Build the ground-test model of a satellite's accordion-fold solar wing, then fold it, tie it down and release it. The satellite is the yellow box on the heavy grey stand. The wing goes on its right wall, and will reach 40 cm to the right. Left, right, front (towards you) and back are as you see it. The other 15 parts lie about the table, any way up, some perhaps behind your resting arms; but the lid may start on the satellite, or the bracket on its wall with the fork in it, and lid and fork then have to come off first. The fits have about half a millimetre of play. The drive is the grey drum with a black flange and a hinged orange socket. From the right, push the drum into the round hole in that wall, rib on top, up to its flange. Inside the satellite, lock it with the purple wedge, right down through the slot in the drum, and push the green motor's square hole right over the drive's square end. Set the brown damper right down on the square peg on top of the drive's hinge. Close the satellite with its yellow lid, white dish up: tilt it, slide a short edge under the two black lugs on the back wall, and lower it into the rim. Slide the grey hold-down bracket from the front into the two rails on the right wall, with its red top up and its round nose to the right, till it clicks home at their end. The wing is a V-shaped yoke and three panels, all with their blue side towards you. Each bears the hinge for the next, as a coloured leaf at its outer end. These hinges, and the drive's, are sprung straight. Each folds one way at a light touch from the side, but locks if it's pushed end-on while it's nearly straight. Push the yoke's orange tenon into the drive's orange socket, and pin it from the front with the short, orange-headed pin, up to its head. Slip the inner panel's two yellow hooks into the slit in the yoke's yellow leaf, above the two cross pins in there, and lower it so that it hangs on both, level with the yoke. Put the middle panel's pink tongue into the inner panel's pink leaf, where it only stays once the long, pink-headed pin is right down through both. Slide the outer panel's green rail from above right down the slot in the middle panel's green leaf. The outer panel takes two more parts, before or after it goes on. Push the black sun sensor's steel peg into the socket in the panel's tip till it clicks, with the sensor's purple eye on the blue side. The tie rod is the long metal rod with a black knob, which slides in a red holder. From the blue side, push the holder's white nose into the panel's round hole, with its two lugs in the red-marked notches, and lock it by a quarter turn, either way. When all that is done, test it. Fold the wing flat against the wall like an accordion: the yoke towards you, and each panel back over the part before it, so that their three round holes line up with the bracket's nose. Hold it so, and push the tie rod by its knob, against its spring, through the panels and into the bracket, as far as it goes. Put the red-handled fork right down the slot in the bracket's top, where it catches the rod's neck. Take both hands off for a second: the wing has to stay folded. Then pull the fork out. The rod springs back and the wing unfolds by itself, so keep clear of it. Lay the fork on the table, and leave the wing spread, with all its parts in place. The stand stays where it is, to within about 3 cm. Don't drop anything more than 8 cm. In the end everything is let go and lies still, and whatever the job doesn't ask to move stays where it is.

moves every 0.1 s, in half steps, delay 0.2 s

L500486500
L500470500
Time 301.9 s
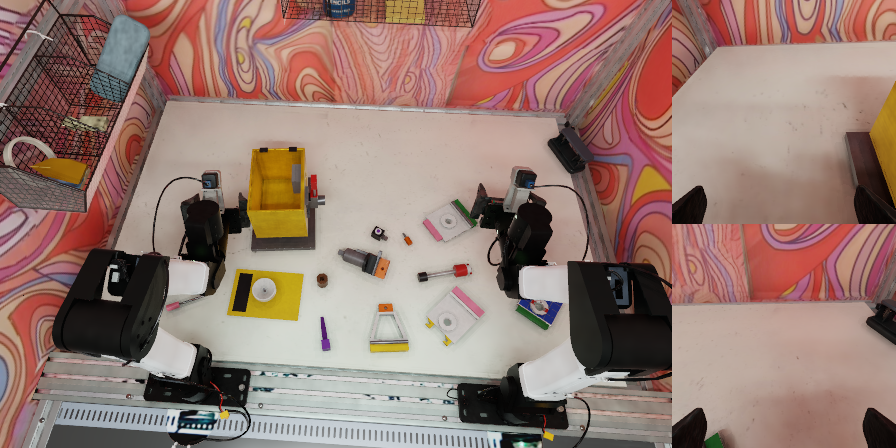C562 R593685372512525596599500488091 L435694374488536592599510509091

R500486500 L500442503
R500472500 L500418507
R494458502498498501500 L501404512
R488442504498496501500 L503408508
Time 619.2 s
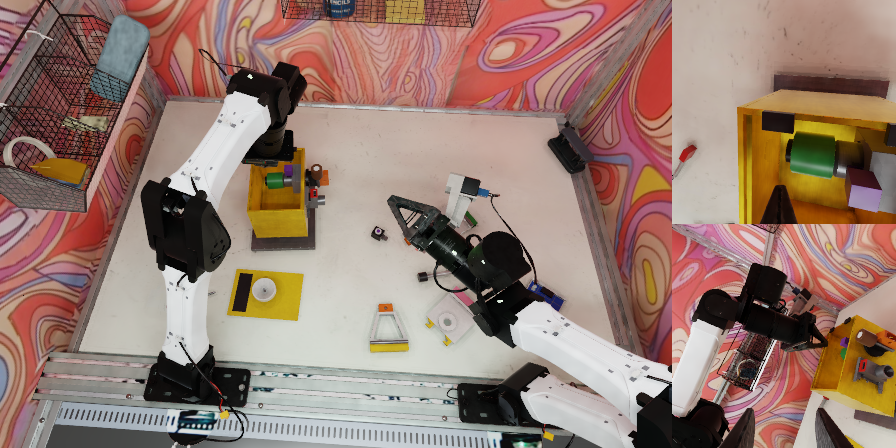C562 R524645340428490569523590538036 L463674380478595521598520508000

L499498486
L500500490
L501500494
L502500496
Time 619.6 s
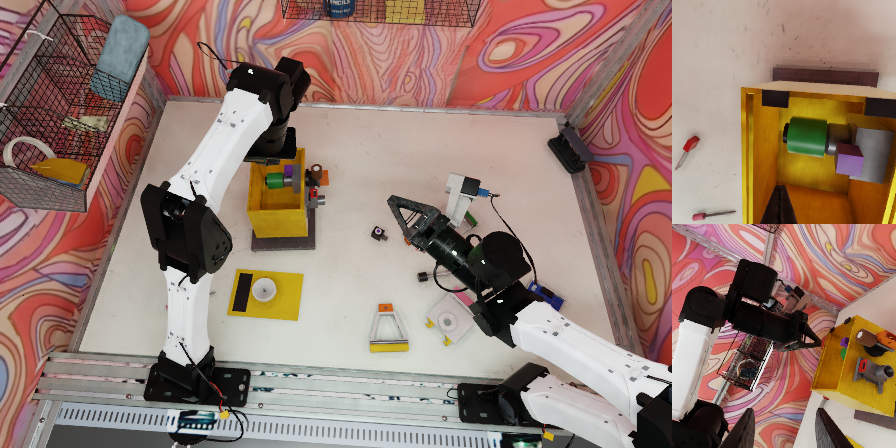C562 R524645340428490569523590538036 L464670378478595520598520508000

L502500496
hold
hold
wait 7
L500496500
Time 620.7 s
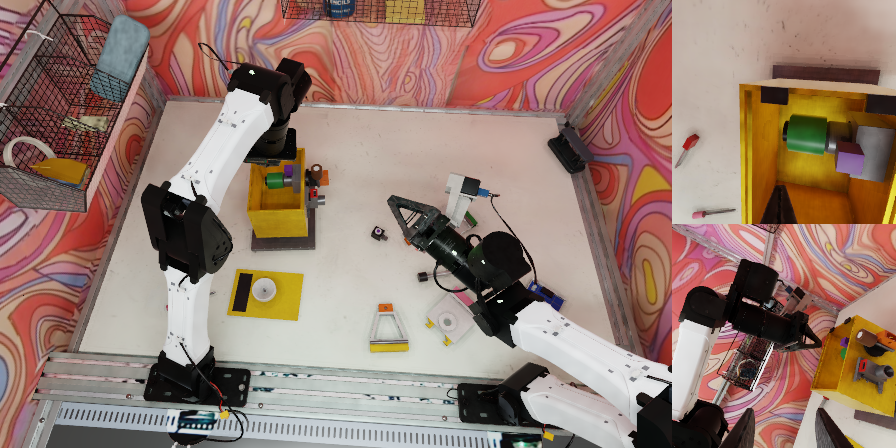C562 R524645340428490569523590538036 L464671377478596520598521508000

L500496500
hold
hold
hold
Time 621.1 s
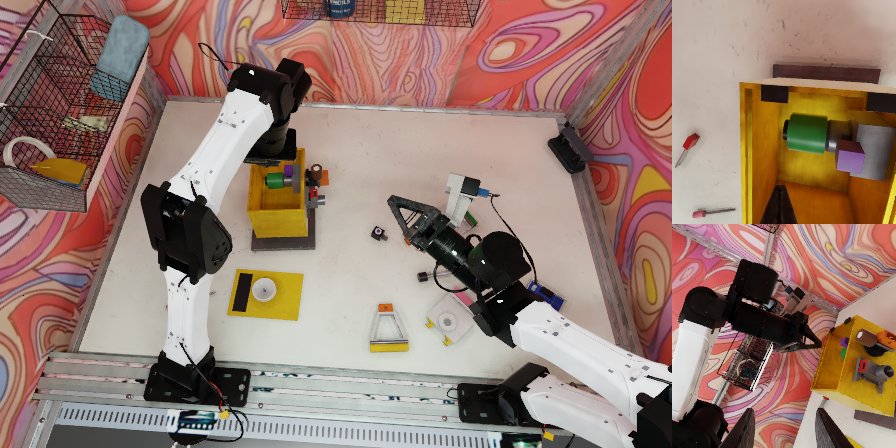C562 R524645340428490569523590538036 L464671377478596520598521508000

hold
R483508500504496492540
R467518499508492484540
R448532501515486474523
R434534501523482468500
R427532499531478465500
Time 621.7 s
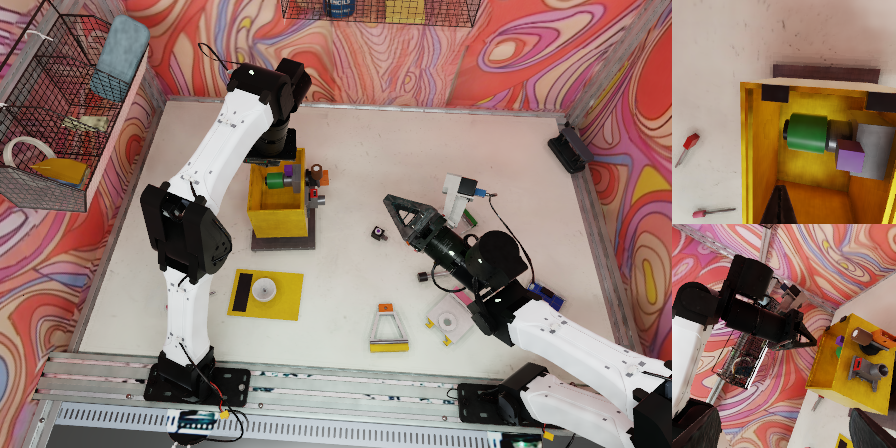C562 R523648340427493568527588538076 L464670377478596520598521508000

R426530495536476464500
R426532490538474467500
R426536487539474466500
R427540485541474468500
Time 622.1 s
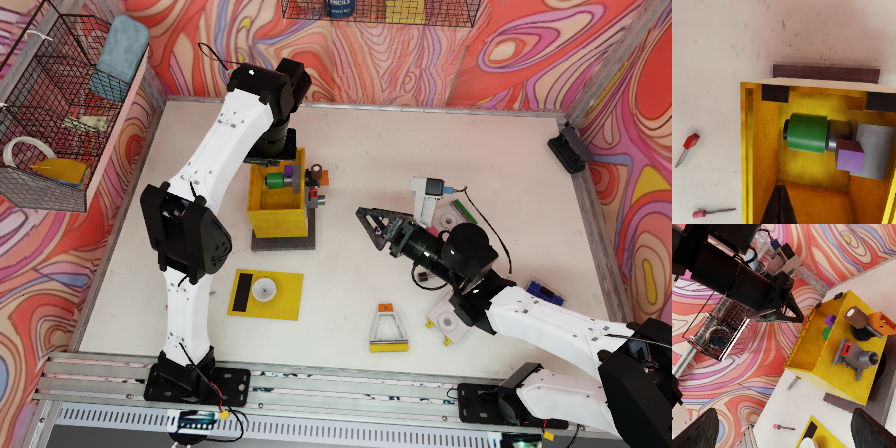C562 R512657341420502560538579549077 L464670377478596520598521508000

R427542482542472469500
R427544479541470472500
R429548478541470472500
R431550474543470474500
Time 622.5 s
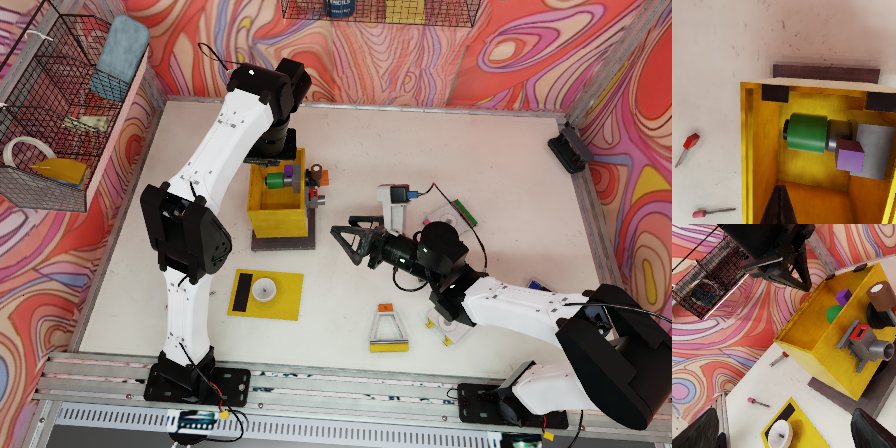C562 R502666339413509549543563565077 L464670377478596520598521508000

R433552470542468476500
R452534478533476483500
R455538476532476486500
R451540471534474485500
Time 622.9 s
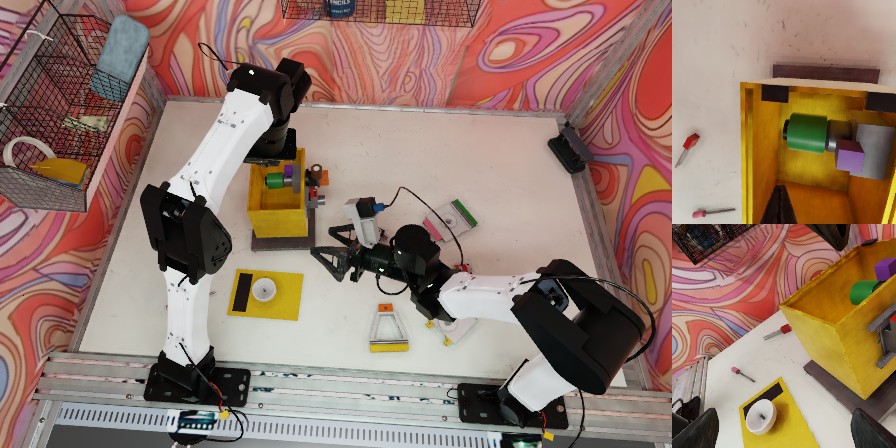C562 R492676335409515538540546579077 L464670377478596520598521508000

R457534475529478489500
R456546470529476486500
R456550468532474486500
R461542474527478490500
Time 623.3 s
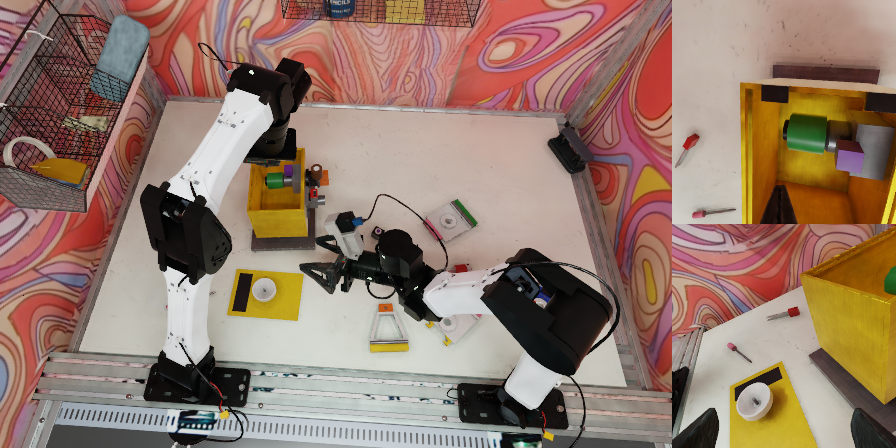C562 R486683332406518529534532588077 L464670377478596520598520508000

R459552465526474488500
R461554464529474489500
R463546467526476491500
R468548467524476492500
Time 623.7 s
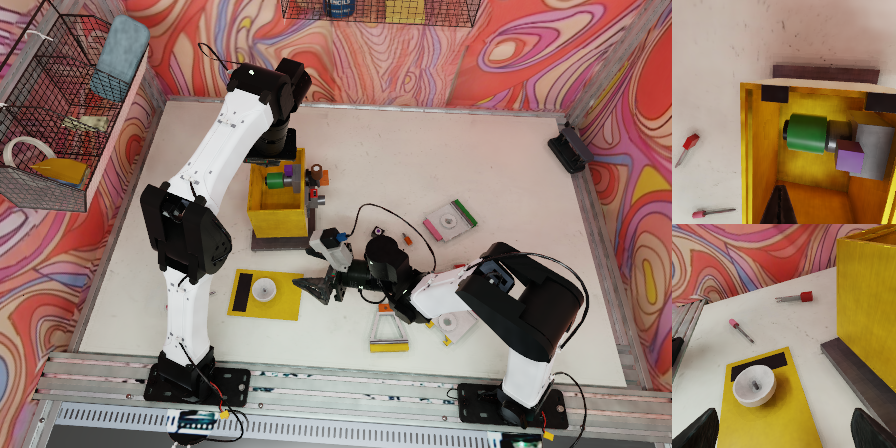C562 R481690328405522522526519595077 L464670377478596520598520508000

R472540469521478495500
R471536471521480495500
R475532473516482495500
R475526479513486498500
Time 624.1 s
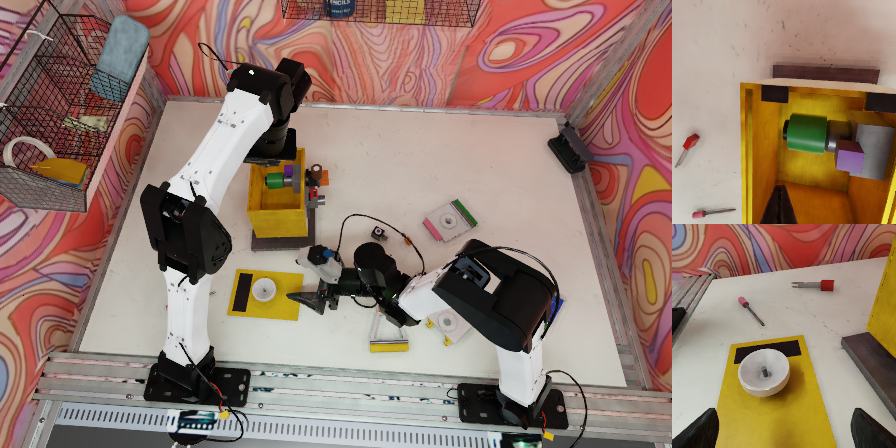C562 R477697324404525514517508598077 L464670377478596520598520508000

R475522486509490498500
R474520489506494498500
R477520489504494499500
R478520491
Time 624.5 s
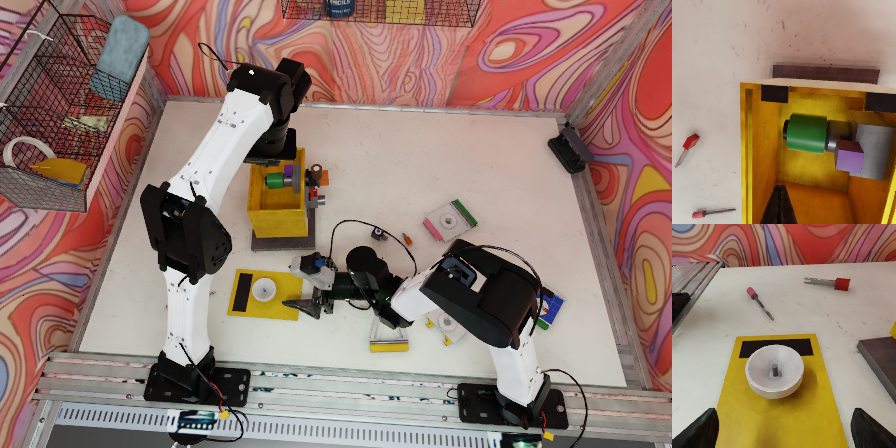C562 R474700322404526511512502599077 L464670377478596520598520508000

R480524493
R481522494
R486518495
R490514497
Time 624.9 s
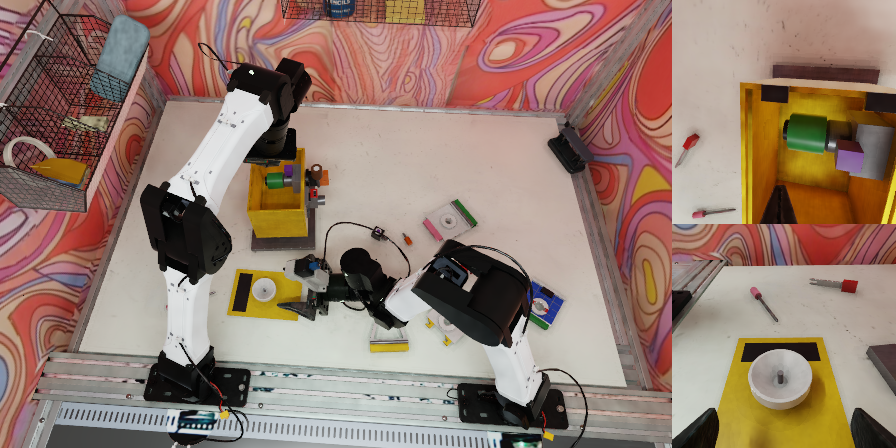C562 R471702322404525509510501600077 L464670377478596520598520508000

R495514496
R495514496
R495514496
R495514496
R495514496
R496512495
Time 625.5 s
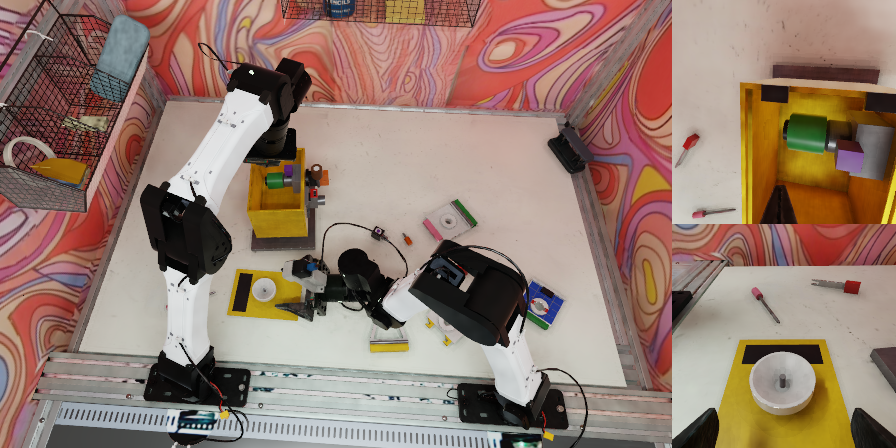C562 R470702322404525509509500600077 L464670377478596520598520508000

R498508497
hold
hold
hold
